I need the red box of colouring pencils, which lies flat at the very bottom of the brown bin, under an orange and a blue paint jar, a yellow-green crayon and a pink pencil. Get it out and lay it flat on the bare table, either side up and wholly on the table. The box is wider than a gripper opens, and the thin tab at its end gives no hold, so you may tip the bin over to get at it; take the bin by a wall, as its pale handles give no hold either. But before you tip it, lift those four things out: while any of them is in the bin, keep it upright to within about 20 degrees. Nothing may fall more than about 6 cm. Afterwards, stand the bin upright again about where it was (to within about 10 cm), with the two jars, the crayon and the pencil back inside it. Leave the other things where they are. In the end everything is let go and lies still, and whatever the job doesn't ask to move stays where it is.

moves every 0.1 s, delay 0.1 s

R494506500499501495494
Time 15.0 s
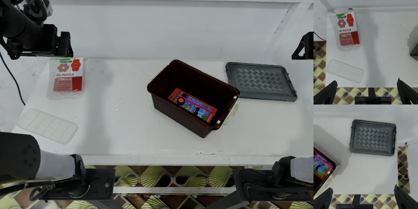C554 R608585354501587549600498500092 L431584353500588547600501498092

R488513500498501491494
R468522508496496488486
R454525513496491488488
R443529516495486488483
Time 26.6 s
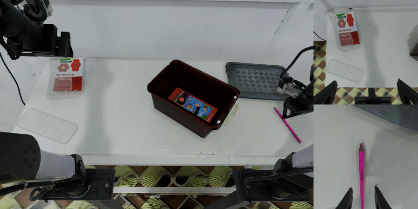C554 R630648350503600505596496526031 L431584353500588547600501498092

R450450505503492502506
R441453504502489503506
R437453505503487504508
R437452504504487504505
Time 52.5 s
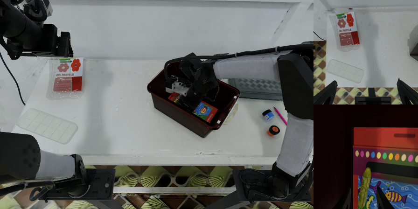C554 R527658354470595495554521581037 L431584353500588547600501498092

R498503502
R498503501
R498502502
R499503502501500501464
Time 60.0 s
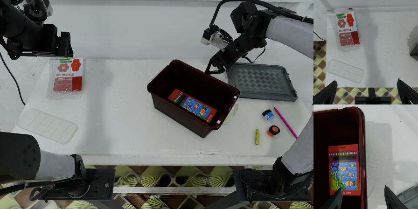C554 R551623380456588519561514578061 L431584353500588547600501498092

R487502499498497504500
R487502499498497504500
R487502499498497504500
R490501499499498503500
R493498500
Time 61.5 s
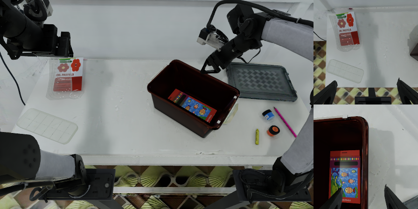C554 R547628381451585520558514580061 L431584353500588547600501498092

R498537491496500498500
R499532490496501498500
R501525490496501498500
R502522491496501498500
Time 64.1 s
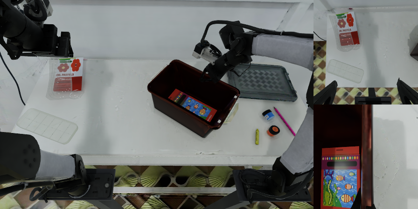C554 R545638379452586518558516580003 L431584353500588547600501498092

R504444495522505485498
R499434499526506484498
R487422505530505486498
R478409510532504489498
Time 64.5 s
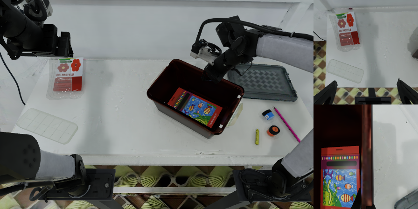C554 R544628373469590531558492581003 L431584353500588547600501498092

R466414515532500488498
R458421518532498487498
R440430514532492489498
R427441509532486490498
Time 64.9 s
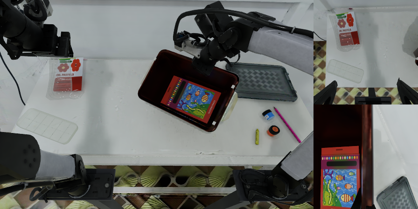C554 R529612374481584551546462580003 L431584353500588547600501498092

R421451512532481491498
R420452520533479493498
R424457528535478494498
R427462529537477493498
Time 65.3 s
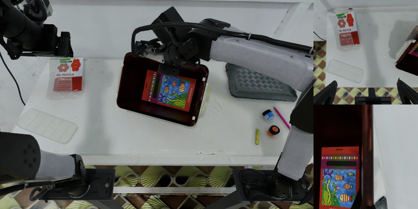C554 R501611376475572565518438576003 L431584353500588547600501498092

R432478524538477493498
R436491519539477493498
R454494510538484495498
R471498504536491495498
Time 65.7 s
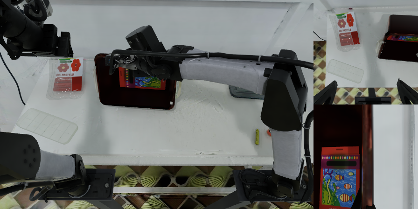C554 R477614383457544578500413549003 L431584353500588547600501498092

R488478493532497498498
R497461483530500500498
R499467479525501500498
R498477479522501499498
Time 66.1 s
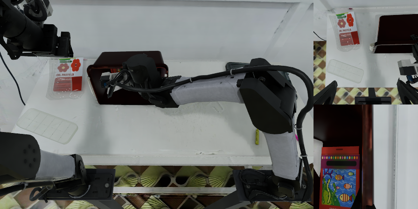C554 R472617377451519585497402520003 L431584353500588547600501498092

R499478482518501499498
R499479485515501500498
R500482489512501499498
R500485491510502499498
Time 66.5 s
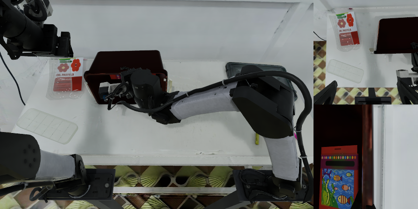C554 R472616372450509586497400509003 L431584353500588547600501498092

R500486491510502498498
R500488490512502498498
R499488486514502498498
R498489484515501497498
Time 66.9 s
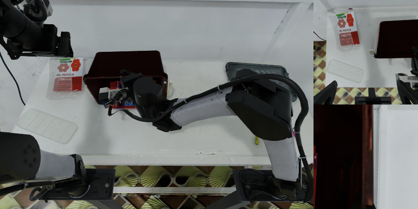C554 R472615367450499587497400498003 L431584353500588547600501498092

R498489482516501497498
R497490480517501497498
R496487480518500498498
R495484480518500499498
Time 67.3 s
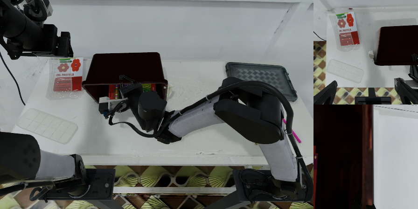C554 R471616361450488586497401484003 L431584353500588547600501498092

R495474489516500502498
R495465498514500505498
R497451507511500508498
R497439512509499511498
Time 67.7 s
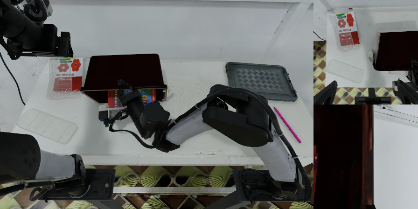C554 R470616358449480584495404474003 L431584353500588547600501498092

R496441522507498511498
R496445529506498511498
R496450534505498511498
R495455537504497511498
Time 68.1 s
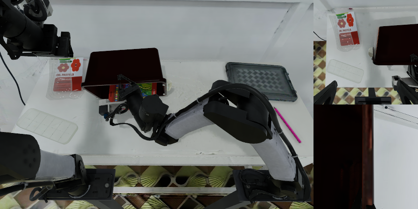C554 R470614366449482584492404474003 L431584353500588547600501498092

R495456539503497512498
R496456540502497512498
R499463536501498510498
R502472531500499507498
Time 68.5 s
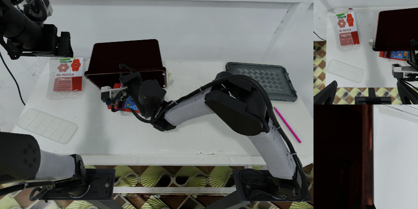C554 R470614379449486585492403479003 L431584353500588547600501498092

R501472520502499507498
R499471512503500507498
R498471508504500506498
R498471507504500506498
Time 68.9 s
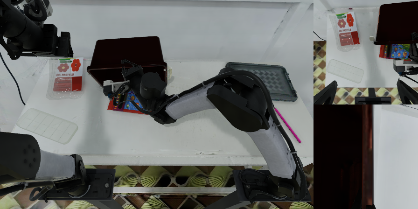C554 R471614382449487585493402481003 L431584353500588547600501498092

R498471507505500506498
R498471507505500506498
R498472506505500506498
R499472503504500506498
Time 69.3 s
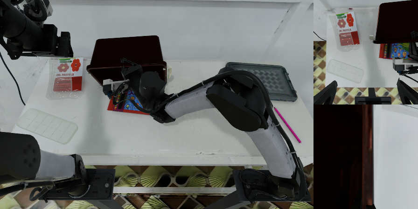C554 R471614383450486585493402480003 L431584353500588547600501498092

R499475500503499506498
R499483498502499504498
R500487498502499503498
R501487499502500503498
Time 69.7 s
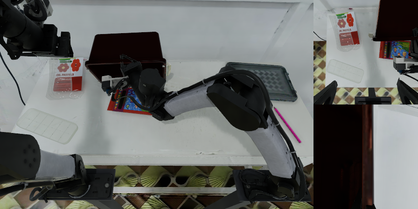C554 R470611384450484585495402479003 L431584353500588547600501498092

R501488499501500503498
R501491499
R501492499
R501493499
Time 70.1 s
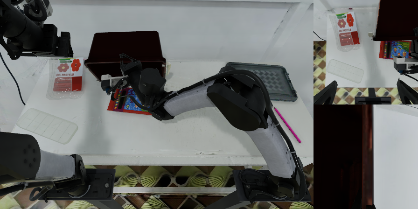C554 R470610384450483585496402478003 L431584353500588547600501498092

R501492499
R501493499
R501493499
R501493499
R501494499
R501496499
hold
R500502500
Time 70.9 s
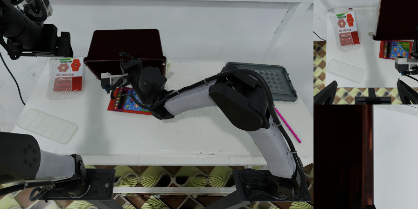C554 R471607384450482585498403477003 L431584353500588547600501498092

R500503500
R500503500
R502474502499500504498
R504445505498500509498
R507433512490500510498
R512429518483501511498
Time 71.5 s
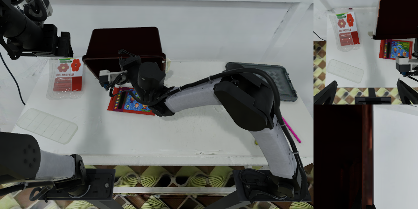C554 R469600385449487585497401484003 L431584353500588547600501498092

R520451522475502510498
R523475524469503510498
R524495522465504511498
R523503519464505513498
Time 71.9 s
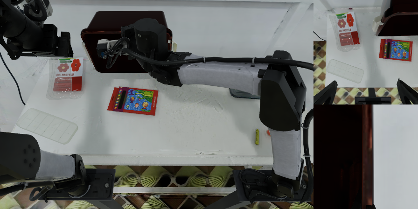C554 R477588391454515587498401516003 L431584353500588547600501498092

R529510511461507513498
R535513505460510512498
R549506496463515513498
R559497490467519514498
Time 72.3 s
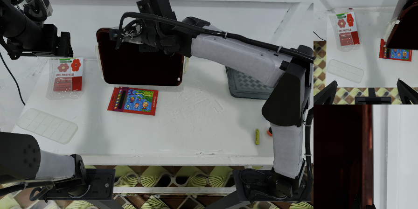C554 R493594391464555575505421561003 L431584353500588547600501498092

R562498479473520514498
R559499473478520514498
R556512466478517513498
R555533463474514510498
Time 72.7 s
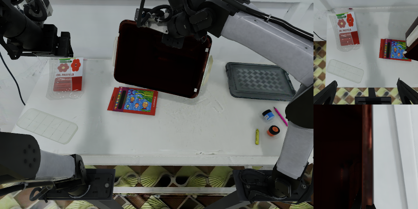C554 R511586383468564570526435571003 L431584353500588547600501498092

R553552469471512509498
R553561473468511508498
R553565481468511509498
R552565487468510511498
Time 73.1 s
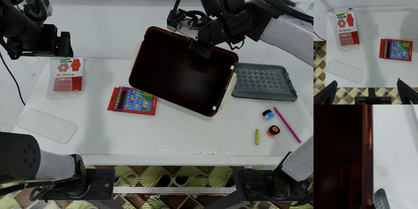C554 R534598374469577555544460580003 L431584353500588547600501498092

R545566490470508512498
R537568491471506514498
R526569492472503514498
R521571494472501514498
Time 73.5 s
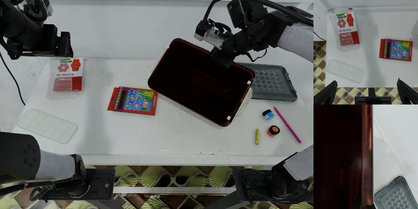C554 R548611375465583544556481581003 L431584353500588547600501498092

R515569497473500512498
R512572499473498511498
R507568499475498509498
R504559499478497508498
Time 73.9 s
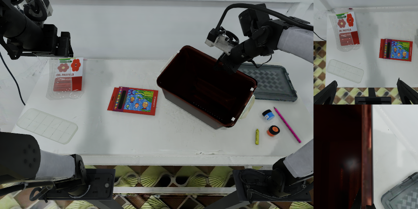C554 R556625380457585531560500580003 L431584353500588547600501498092

R501551496481498507498
R501547494482498505498
R499537492485499505498
R497530491487499504498
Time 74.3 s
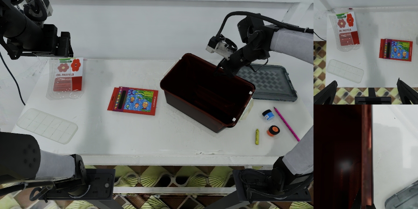C554 R558632381456586525559507580003 L431584353500588547600501498092

R496525490489499504498
R495524490489499504498
R496524490489499504498
R496525490489499504498
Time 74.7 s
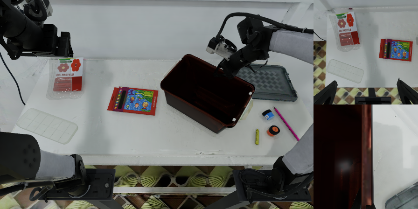C554 R557632381455586524559508580003 L431584353500588547600501498092

R497522491490499503498
R498517491492499502498
R499510492495500501498
R500506494497500501498
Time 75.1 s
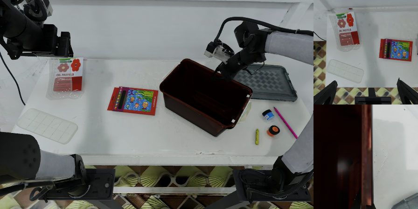C554 R556637380452586518558515580003 L431584353500588547600501498092

R501504496
R501503498
R501503498
R501502498
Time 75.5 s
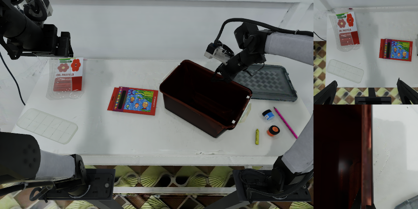C554 R556637379452586517558516580003 L431584353500588547600501498092

R501502498
R501502498
R501502498
R500502498
R501502498
R501502498
R500502498
R500502499
R500502499
R500502499
R501502499
R500502499499500499540
R500502499499500499540
R501499503502500499540
R501498506503500498535
R501499505503500498525
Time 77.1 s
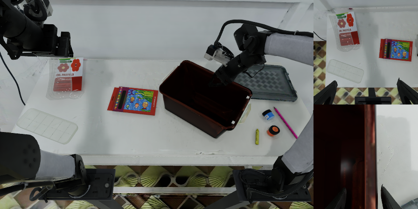C554 R556638377451586515558520579068 L431584353500588547600501498092

R501498506503500498508
R502499505
R502499504
R501499503
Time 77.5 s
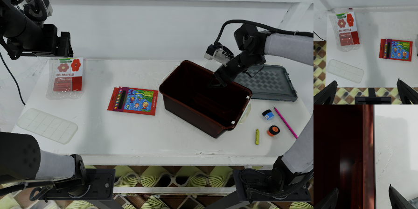C554 R556638378452586516558518579075 L431584353500588547600501498092

R500498503
R500498502
R499498502
R499498501
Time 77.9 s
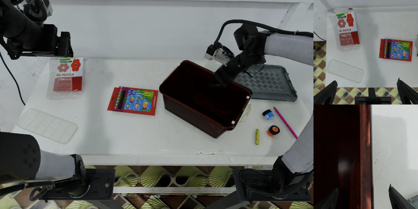C554 R557638378453587517559517579075 L431584353500588547600501498092

R499498501
R499498501
R499498501
R499498501
R499498502
R500498501
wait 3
R501483505503499501500
R502466511506498502500
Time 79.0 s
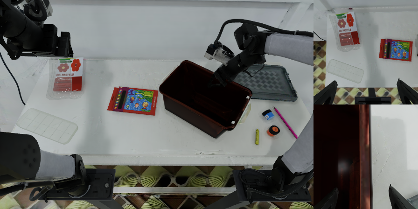C554 R557636379453586518558516580075 L431584353500588547600501498092

R515454500504500500500
R530452487500502498500
R546458468499510495500
R553463460501517492500
